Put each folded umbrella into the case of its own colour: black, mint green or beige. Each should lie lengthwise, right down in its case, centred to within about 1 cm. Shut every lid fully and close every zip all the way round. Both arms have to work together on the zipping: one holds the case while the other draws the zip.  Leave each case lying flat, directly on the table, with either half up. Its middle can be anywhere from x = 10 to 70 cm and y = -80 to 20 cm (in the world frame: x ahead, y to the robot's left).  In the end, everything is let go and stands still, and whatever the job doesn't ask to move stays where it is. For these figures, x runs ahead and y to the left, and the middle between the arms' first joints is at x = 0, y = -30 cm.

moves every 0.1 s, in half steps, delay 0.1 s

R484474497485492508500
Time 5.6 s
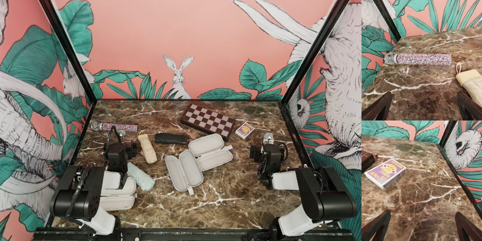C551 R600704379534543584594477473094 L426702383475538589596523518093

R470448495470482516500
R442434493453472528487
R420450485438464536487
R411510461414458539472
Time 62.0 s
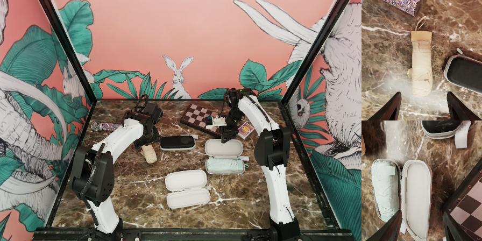C551 R543702391474595484498516599060 L458698379488595528591499541065

L493494502
L496494502
L497494500
L497494500
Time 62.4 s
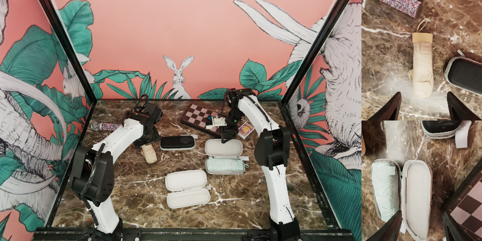C551 R543702391474595484498517599060 L457698379487595529591500541065

L500496500
hold
hold
hold
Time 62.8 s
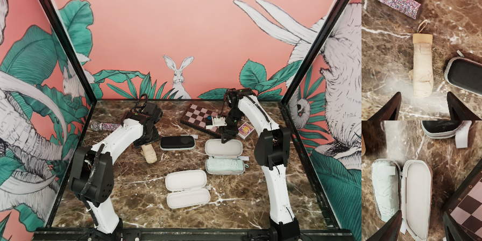C551 R543702391474595484498517599060 L457698379487595530591500541065

R500518500501502499500 L496528507
R500538497500506497500 L493556517
R500554494501506499500 L490582526497498500500
R496550502510506501500 L491598535
R493538507516504503500 L494598537
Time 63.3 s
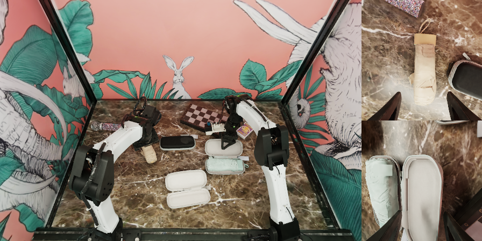C551 R544713386476594476500524597060 L456704380486595530590500543065

R491528516520504505500 L496588531
R490502526523502504500 L499572531
R490486529520502505500 L499568531
R491470513516502503500 L501554523
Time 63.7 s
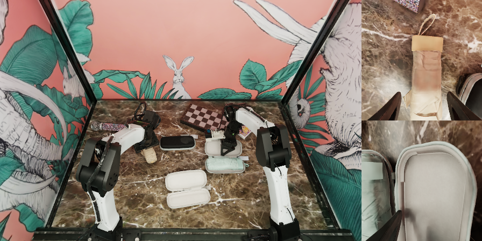C551 R544721385475594478500523597060 L454715384485595529590501543065

R491458498513502501500 L502540513
R494442486510502501500 L506526505
R492428485510502501500 L506522502
R490426478507502501500 L504524498
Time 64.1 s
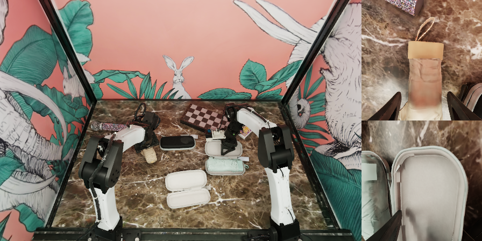C551 R544720384475595481501520598060 L453718387486594531590500543065

R493428469 L505524497493502499500
R493430454 L504522496494502500500
R492432440 L503514497
R493436424 L504506498
